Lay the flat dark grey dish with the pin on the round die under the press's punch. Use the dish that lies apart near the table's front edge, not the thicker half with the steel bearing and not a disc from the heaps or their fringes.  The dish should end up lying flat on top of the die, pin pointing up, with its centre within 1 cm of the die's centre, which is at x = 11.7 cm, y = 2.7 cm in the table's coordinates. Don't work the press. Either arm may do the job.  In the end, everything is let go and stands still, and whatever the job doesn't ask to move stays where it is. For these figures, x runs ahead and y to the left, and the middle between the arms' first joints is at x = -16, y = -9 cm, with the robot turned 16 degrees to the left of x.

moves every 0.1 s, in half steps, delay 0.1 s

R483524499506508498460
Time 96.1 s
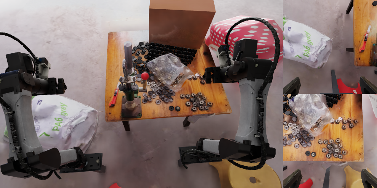C560 R577644356496587549600501506093 L400647342495589545600501508093

R466548496511518495460
R442580492520532494472
R435582499534544490492
R440586510544558491500
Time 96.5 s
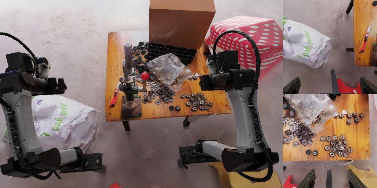C560 R566660351502587549600497502048 L400647342495589545600501508093

R445584522549566492500
R451586527552574492500
R452584529556576495500
R454588528559576495500
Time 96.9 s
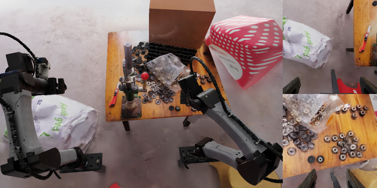C560 R553680349521578558597488481048 L400647342495589545600501508093

R455592522559574495500
R456594517560572497500
R457596514561570498500
R470582510557560499500
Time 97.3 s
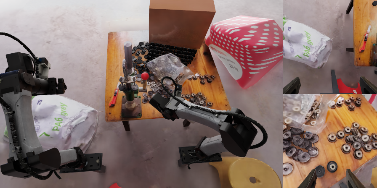C560 R543702349546564561586484451048 L400647342495589545600501508093

R476560511553550501500
R489526512545536504500
R500510507534524501500
R509492503522514497500
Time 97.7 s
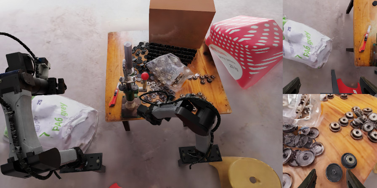C560 R538714350558554561574498432048 L400647342495589545600501508093

R511484502515508493500
R508482502508502490500
R510484501506500487500
R511486498502498484500
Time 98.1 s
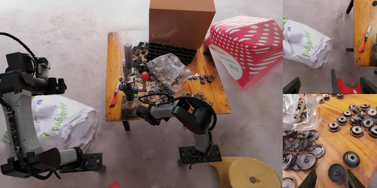C560 R538714351558553561571504429048 L400647342495589545600501508093

R511486498502498484500
R511486498502498484500
R511486498502498484500
R511486498500496486500
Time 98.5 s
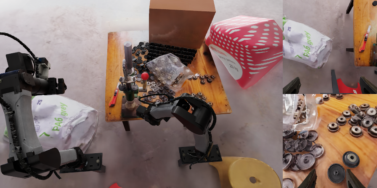C560 R538714351559553561570504429048 L400647342495589545600501508093

R511484498499496484500
R509486499499496484500
R509484499500496486500
R509484499500496486500
R509484499500496486500
R509486499500496486500
R509486499500496486500
R509486499500496486500
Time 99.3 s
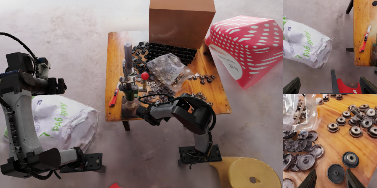C560 R539713351559552562571504429048 L400647342495589545600501508093

R509488499498498487500
R509488499500498488500
R507490500500498488500
R509490499500498488500
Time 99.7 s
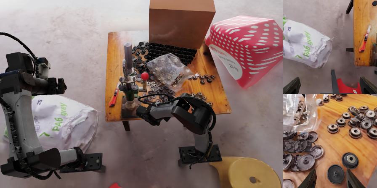C560 R539713351559551562571503429048 L400647342495589545600501508093

R509490499500498488500
R509490499500498488500
R507490500500498488500
R506492498500498488500
R506494498499498491500
R506494498499498491500
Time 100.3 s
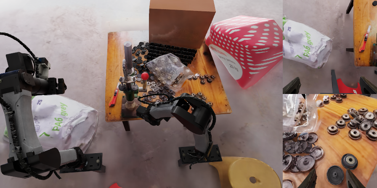C560 R539712351560550562571502430048 L400647342495589545600501508093

R506494498500498493500
R506494498500498493500
R511500498499500491500
R514504496498502489500
R517506496498502489500
R518508495498504489500
R518508495501506490500
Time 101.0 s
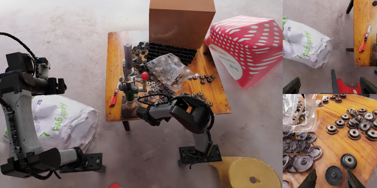C560 R540714350561550562571500429048 L400647342495589545600501508093

R517508496501506490500
R515510497501504490500
R512510500500504493500
R510508501500504493500
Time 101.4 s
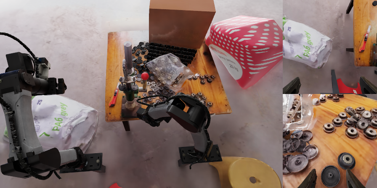C560 R541716350564548560569498428048 L400647342495589545600501508093

R507508500501502494500
R508508502
R508508502
R508510502
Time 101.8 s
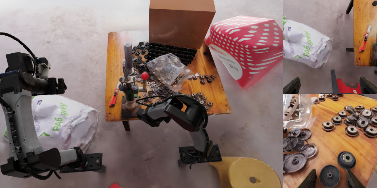C560 R541717350564548560569498428048 L400647342495589545600501508093

R507514500
R509516499
R508520497
R507524496
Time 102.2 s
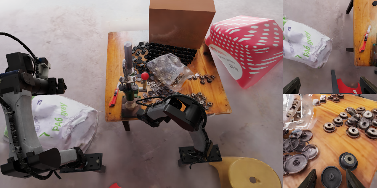C560 R541717351565545562570498428048 L400647342495589545600501508093

R500500500500500500500
R500500500
hold
hold
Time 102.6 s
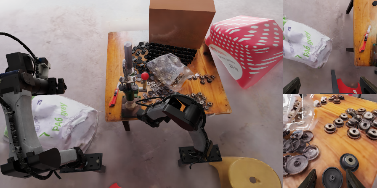C560 R541717351565544562570499429047 L400647342495589545600501508093

R500500500498500501460
R500500500498500501460
R501500497498500501471
R501500497498502501471
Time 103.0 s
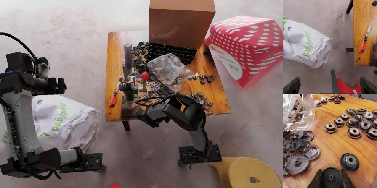C560 R541717351564544562570499429029 L400647342495589545600501508093

R502500499498502501471
R493482497503490498490
R483464496507478496490
R465446494513464494490
R447430496520454490490
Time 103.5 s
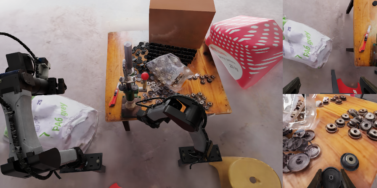C560 R539715350560543567575499434029 L400647342495589545600501508093

R434432498521450489490
R428440496523450487490
R425450491521452489490
R420454490522452490490
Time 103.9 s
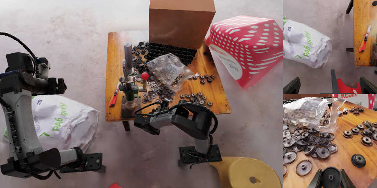C560 R528708348541535584590500456029 L400647342495589545600501508093

R416460488520454494490
R415462486519456497490
R409464485519458500490
R406466485518460502490
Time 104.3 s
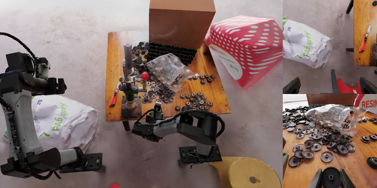C560 R516705344520528594598496480029 L400647342495589545600501508093

R404468484518462505490
R402468485517462508490
R401472488515462509490
R401482491514462507490
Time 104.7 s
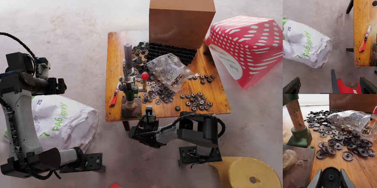C560 R503703342501522598600497500029 L400647342495589545600501508093

R399488499513462508490
R396486505511460510490
R412482515508466512490
R423474521507470515490
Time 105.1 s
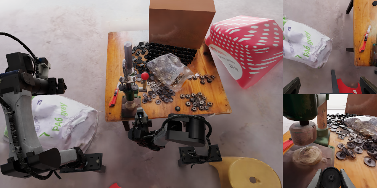C560 R491705341485519597598493516029 L400647342495589545600501508093

R441472524506478517490
R456478521504484514490
R469484511503488512490
R476484506503492512490
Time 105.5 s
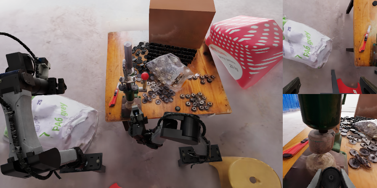C560 R485704345478517596597495523029 L400647342495589545600501508093

R481486503502494511490
R485488503502494511490
R486488504502496511490
R488490503502496511490
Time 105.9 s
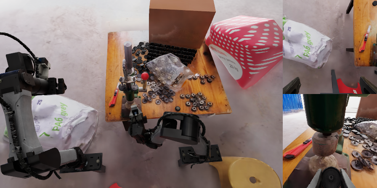C560 R484703345477516596597496524029 L400647342495589545600501508093

R488490503501496509490
R488490503501496509490
R488490503501496509490
R488490503501496509490
R488490503501496509490
R488490503501496509490
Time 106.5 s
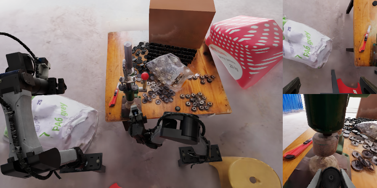C560 R484703345477516596597496524029 L400647342495589545600501508093

R489490502501496509490
R492494503500498507490
R496498501
hold
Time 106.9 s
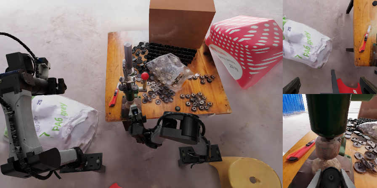C560 R483702345475515596597499525029 L400647342495589545600501508093

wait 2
R497502507
R496504512
R496502512
R496502512
R494502513
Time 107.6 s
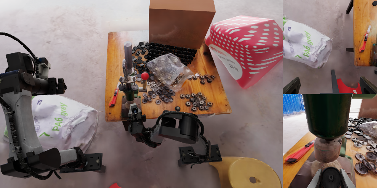C560 R483703347475516596597499525029 L400647342495589545600501508093

R495502510
R496504512
R494504513
R493502512
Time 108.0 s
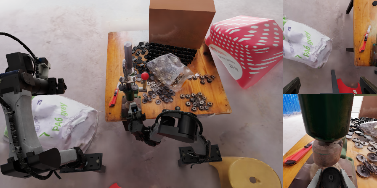C560 R482703349475516596597500525029 L400647342495589545600501508093

R494502513
R494502513
R495502510
R496504512
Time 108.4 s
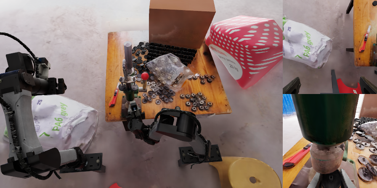C560 R481704351476516596597500525029 L400647342495589545600501508093

R494502513
R495502510
R495506510
R495510508
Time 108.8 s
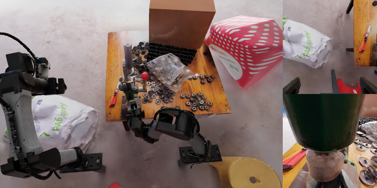C560 R481704353475516596597500525029 L400647342495589545600501508093

R496508505
R498508504
R498508501
R498514501
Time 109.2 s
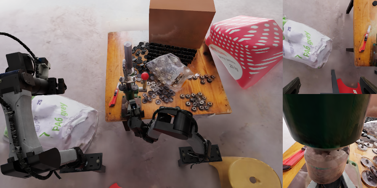C560 R480706354475515596597501525029 L400647342495589545600501508093

R500518500
R502524499
R503530498498498494490
R503534498499498491490
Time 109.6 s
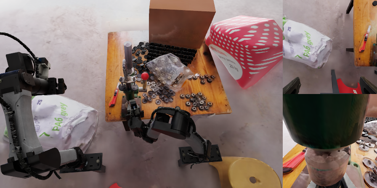C560 R480706354475513596597504525029 L400647342495589545600501508093

R500500500500500500490
R500500500500500500490
hold
hold
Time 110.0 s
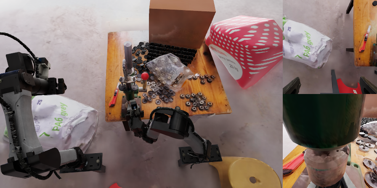C560 R480705354475511596597505524029 L400647342495589545600501508093

R499502498499498498523
R499502498499498498523
R500502500499500498520
hold
hold
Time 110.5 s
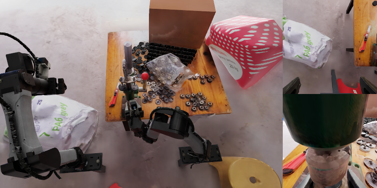C560 R480705354474512596597505525051 L400647342495589545600501508093

hold
R504498488
R508492476
R515486454
R523480433
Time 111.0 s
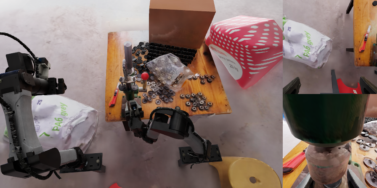C560 R480707352475513596597503525051 L400647342495589545600501508093

R526470430
R526466440502504506500
R525472462502506506500
R524480475501506504500
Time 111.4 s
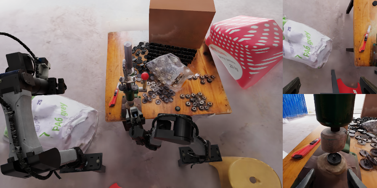C560 R482704342473513595596503527051 L400647342495589545600501508093

R520486487501506502500
R516486492501506502500
R513484494
R510484493
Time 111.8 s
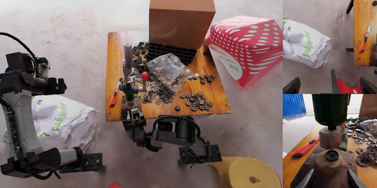C560 R483704341474513596597503526051 L400647342495589545600501508093

R508484495
R508482495
R508482495
R507482493
R508482495
R508482495
R508482495
R508482495
R508484495
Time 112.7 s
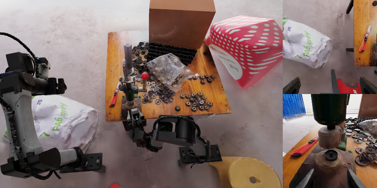C560 R483704341475513596597502525051 L400647342495589545600501508093

R507486496
R505494497
R503498498
R503498498
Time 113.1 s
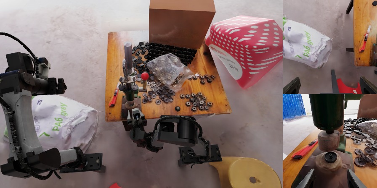C560 R484702340475512596597504525051 L400647342495589545600501508093

R503498498
R503498498
R503498498
R503498498
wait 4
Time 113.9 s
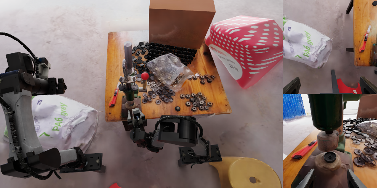C560 R484702340475512596597504524051 L400647342495589545600501508093

hold
hold
hold
hold
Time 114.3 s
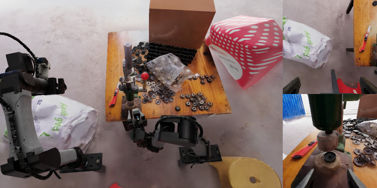C560 R484702340475512596597504524051 L400647342495589545600501508093

hold
hold
hold
hold
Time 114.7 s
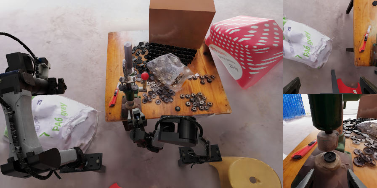C560 R484702340475512596597504524051 L400647342495589545600501508093

hold
hold
hold
hold
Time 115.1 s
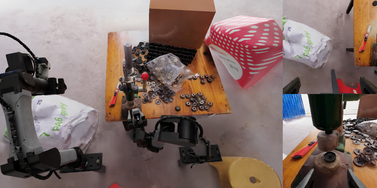C560 R484702340475512596597504524051 L400647342495589545600501508093

done
